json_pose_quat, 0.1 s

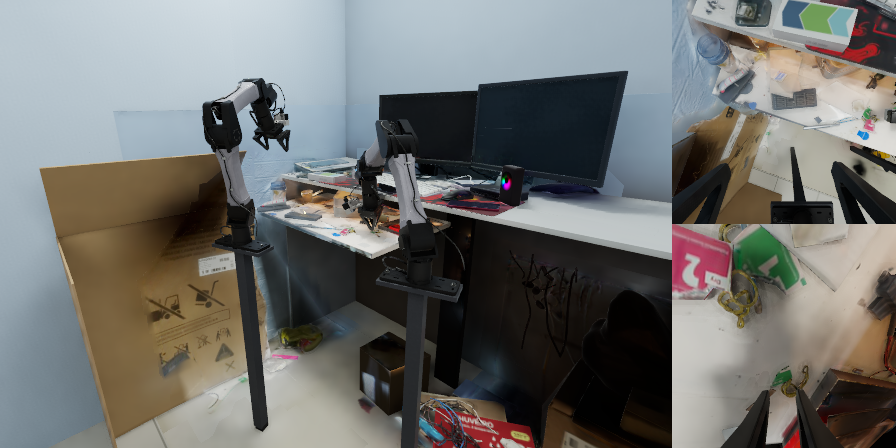R 342 -31 32, 21 0 -98, 98 1 21, 26. L 282 354 317, 48 2 -88, -2 -100 -3, 92. Camera -828 -527 450, 83 46 -31, 48 -88 -2
{"right": {"position": [0.342, -0.031, 0.032], "rotation": [0.075, 0.699, 0.707, 0.075], "gripper": 0.026}, "left": {"position": [0.282, 0.354, 0.317], "rotation": [0.012, -0.969, 0.012, -0.247], "gripper": 0.092}}

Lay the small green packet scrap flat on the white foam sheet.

{"right": {"position": [0.346, -0.033, 0.024], "rotation": [0.080, 0.702, 0.704, 0.072]}}
